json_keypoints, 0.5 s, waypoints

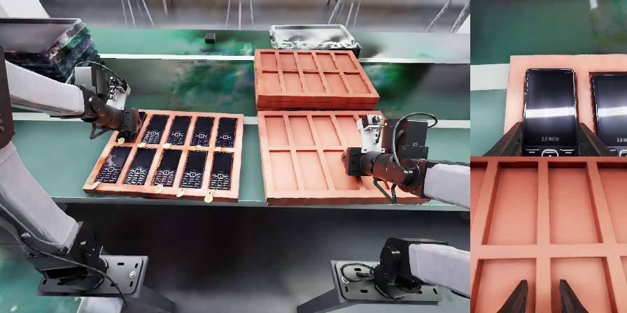R 293 -306 56, 72 2 -70, 2 -100 -1, 35. L 428 351 45, 62 -3 -78, -5 -100 0, 55. Camera -98 8 544, 62 1 -78, 2 -100 0
{"right": {"points": [207.5, -308.4, 139.9, 292.8, -278.9, 56.2, 293.8, -333.7, 55.8]}, "left": {"points": [354.0, 354.3, 138.7, 426.6, 313.9, 44.5, 430.1, 388.5, 44.7]}}

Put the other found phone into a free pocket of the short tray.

{"right": {"points": [208.1, -309.0, 140.4, 293.9, -279.9, 57.2, 295.0, -334.2, 57.1]}, "left": {"points": [353.0, 354.0, 132.9, 424.8, 334.4, 37.3, 426.3, 367.7, 37.5]}}
